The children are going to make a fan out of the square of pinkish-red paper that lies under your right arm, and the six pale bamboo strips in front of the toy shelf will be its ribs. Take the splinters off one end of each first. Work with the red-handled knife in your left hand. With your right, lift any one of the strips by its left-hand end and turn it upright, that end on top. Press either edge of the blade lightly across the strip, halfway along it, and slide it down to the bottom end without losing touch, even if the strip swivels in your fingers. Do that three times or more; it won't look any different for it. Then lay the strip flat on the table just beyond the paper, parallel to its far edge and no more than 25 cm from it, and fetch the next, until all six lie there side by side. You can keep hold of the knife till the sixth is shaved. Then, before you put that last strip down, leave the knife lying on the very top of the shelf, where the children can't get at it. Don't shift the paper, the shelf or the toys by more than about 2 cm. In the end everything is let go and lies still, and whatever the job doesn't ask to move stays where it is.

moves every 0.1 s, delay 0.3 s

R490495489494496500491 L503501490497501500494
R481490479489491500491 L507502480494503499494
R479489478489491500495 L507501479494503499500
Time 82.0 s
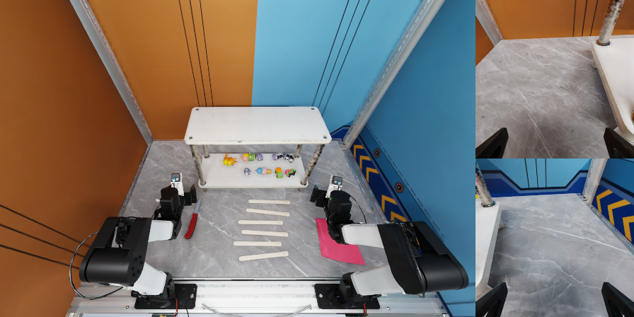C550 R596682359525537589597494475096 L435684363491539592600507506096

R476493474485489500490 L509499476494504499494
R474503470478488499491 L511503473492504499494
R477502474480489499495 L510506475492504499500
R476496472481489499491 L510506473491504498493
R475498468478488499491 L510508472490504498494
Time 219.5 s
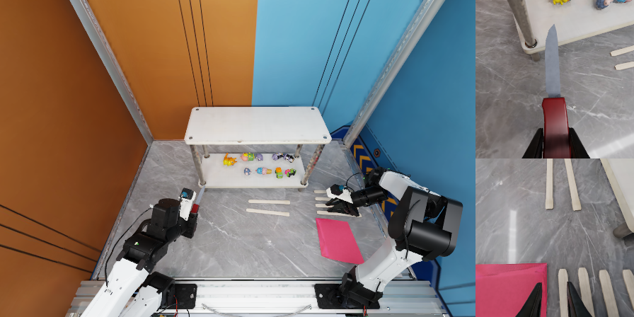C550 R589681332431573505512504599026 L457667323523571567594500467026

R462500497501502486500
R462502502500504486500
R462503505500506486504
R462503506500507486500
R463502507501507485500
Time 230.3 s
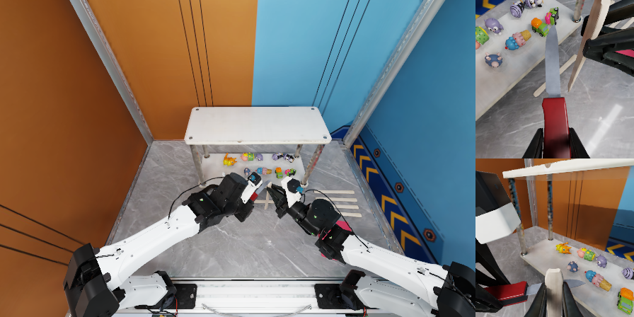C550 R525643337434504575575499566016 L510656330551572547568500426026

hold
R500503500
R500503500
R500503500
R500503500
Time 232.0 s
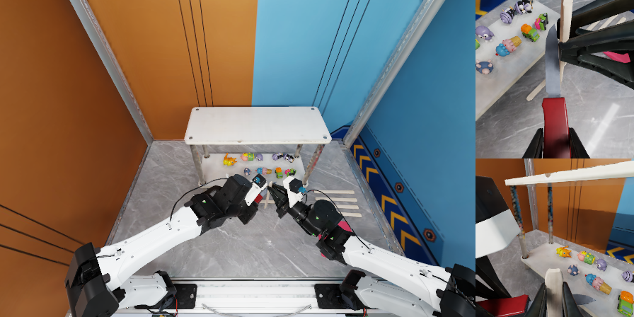C550 R526642337435502576576500565016 L513655327554571546564501423026

R499494501 L506536492499504500490
R499494501 L508534493500504498490
R499494501 L508544491500504498490
R499494501 L507537491499504499490
R499495500 L507536491500504499490
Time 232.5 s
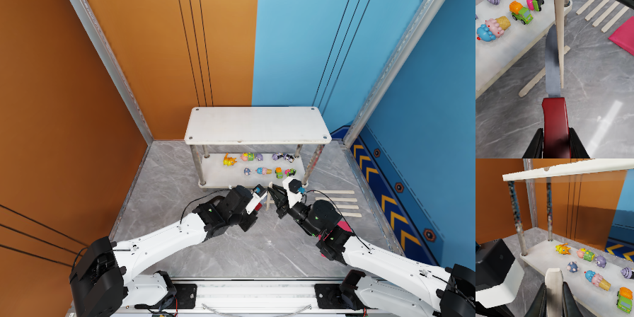C550 R526643337435504576576500565016 L514670326554572545563501423026

R499496501 L508533493501504497490
R499497501 L508541492501504498490
R499498501 L506534492500503499490
L496508504501499498490
L488481517502494497490
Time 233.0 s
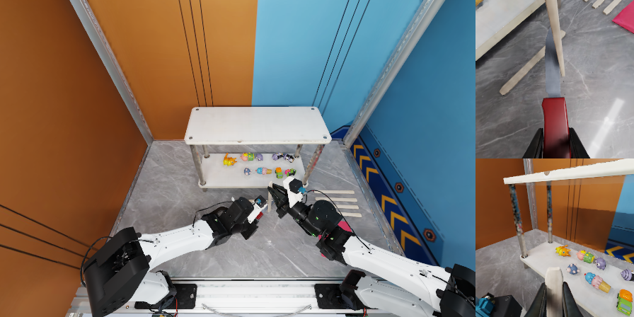C550 R526642337435502576576500565016 L516686323554573542560500420026

L487476519502494497490
R500499500500500500490 L488465516502495498490
R500497500501500501490 L491458509501497499490
R500495500 L491453506
R500495500502500501490 L490464503
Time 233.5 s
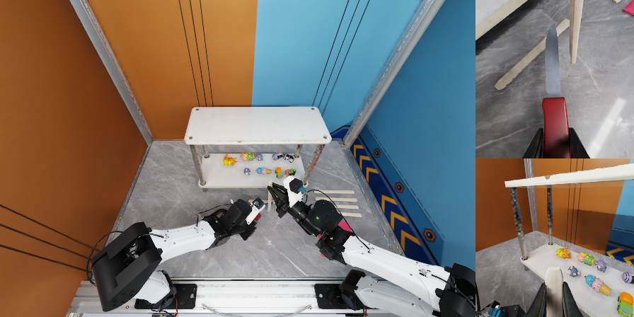C550 R525641337435501576576500565016 L514686326554572544563500422026

R500494500502500502490 L489468500
R501494499502500502490 L488470496497499504490
R501493499503500502490 L489462496497499503490
R501495499 L490467498
R501494499502500502490 L490466496
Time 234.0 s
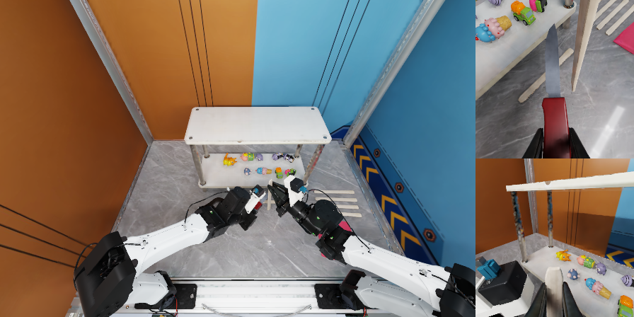C550 R525639337434498576576500566016 L514671329554571545564500423026

R501494499502500502490 L490467494498499503490
R501494499502500502490 L492460494498498503490
R501495499 L492467495
R501497499 L495483489498500502490
L498499482497503503490
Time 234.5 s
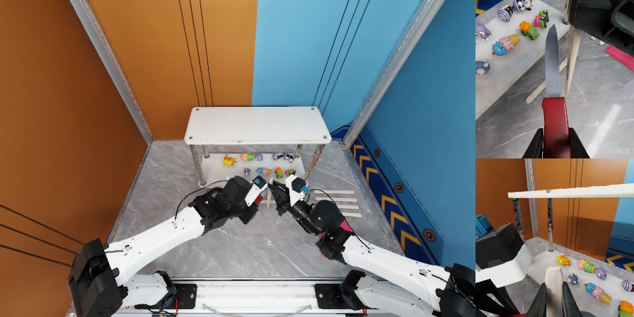C550 R525637337434495575575500566016 L514655330555570545564500423026

L500517483497503503490
L500529488
L501544487498503501490
L500537487498503501490
R501498500 L503534489499503499490
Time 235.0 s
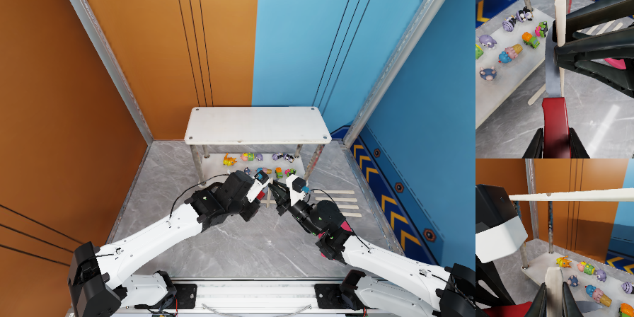C550 R525636337434494575575500566016 L514653328554570546564501423026

L508531493501503497490
L509541491500504498490
L507534492499504499490
L507535492500504499490
L508534493501504498490
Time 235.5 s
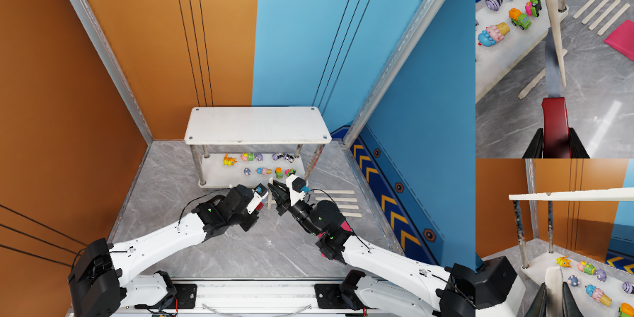C550 R525636337434494575575500566016 L515669325554572544562501422026

L508542492501504498490
L506534493500503499490
L496509504500498498490
L488482517502494497490
R500502500 L487476519502493496490
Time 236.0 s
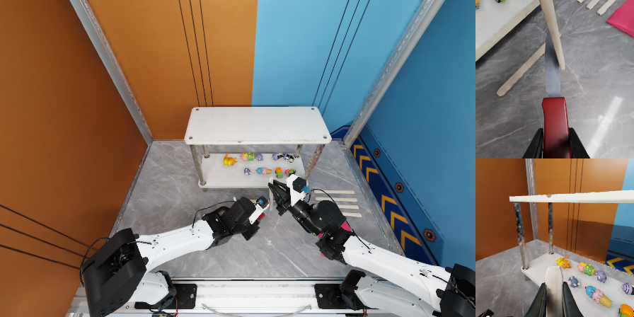C550 R525636337434493575575500566016 L516685321554574539559500419026

R500500499501500500490 L488464517502494497490
R500497499502500501490 L491456510501497498490
R500495499502500502490 L491451506
R501497500 L490463503
R501497500502501501490 L489468499
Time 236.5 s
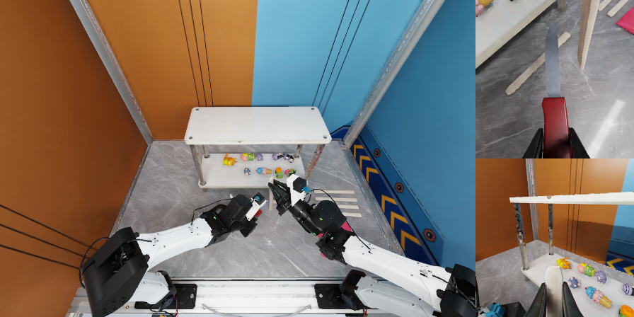C550 R525635337434492575575500566016 L514678327554572544563500422026

R501496500502501502490 L488470496497499504490
R501495500 L489462496497499503490
R501498500 L490467497
R501498500501500501490 L490466496
R501496500502500502490 L489467494498498503490
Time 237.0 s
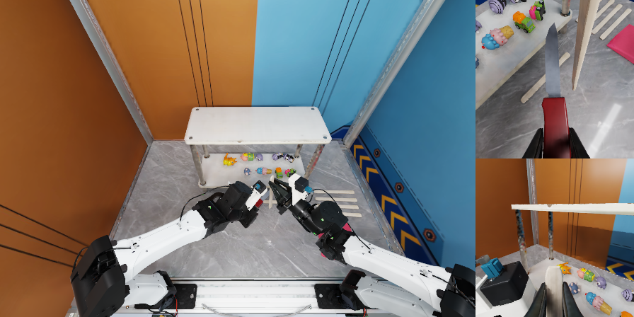C550 R525632337435488575575500566016 L515662329555571544563500422026

R501494500503500502490 L491460494498498503490
R501496499 L492468495
R500500500 L496486489498500503490
R500502500 L499503483497503504490
R500503500 L500522484497503504490
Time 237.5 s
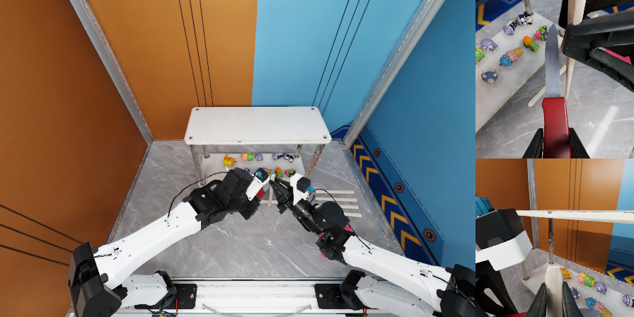C550 R526630336435484574575500566016 L515645329557568546563500422026

R500504500 L499534488498502502490
R500504500 L500548487497503502490
R500503501 L501537488497503501490
R500503501 L505529491500503498490
R500504501 L508528494502503496490
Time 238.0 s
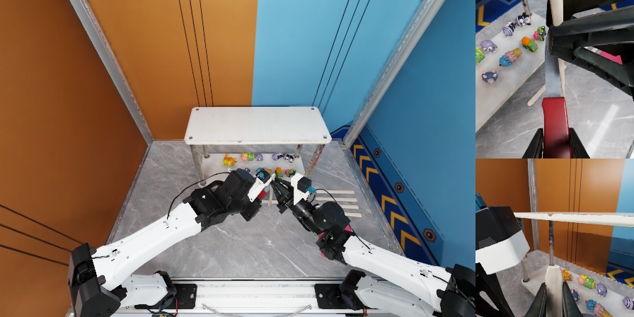C550 R526630336435484574575500566016 L515653326553573543562501422026

R500503500 L509539491501504497490
R500503500 L507530491500503498490
R499503500 L509530493500503498490
R500504500 L509534493501503498490
R500503501 L509544491500504498490
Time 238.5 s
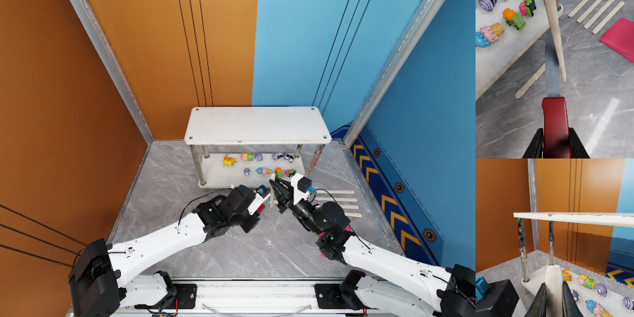C550 R526630336435484574575500566016 L515667323554573541560501420026

R500503501 L506536491499503499490
L497509504500499498490
L489482517502494497490
L487477519502494497490
R501499500500501501490 L488464517502495497490
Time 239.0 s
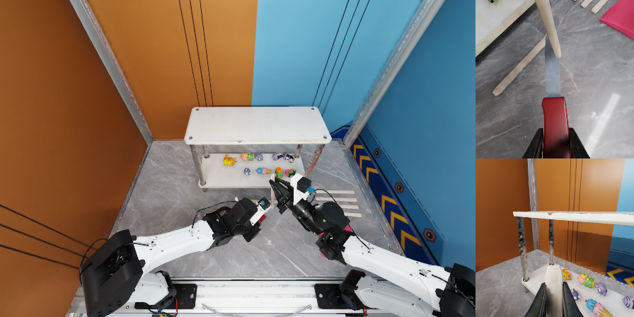C550 R526630336435484574575500566016 L517680320555574538557500418026

R501497499501501501490 L490455510502497498490
R501495499502500502490 L491450506
R501495499 L490463502
R502494499502500502490 L489467500
R501494499502500502490 L488470496497499504490
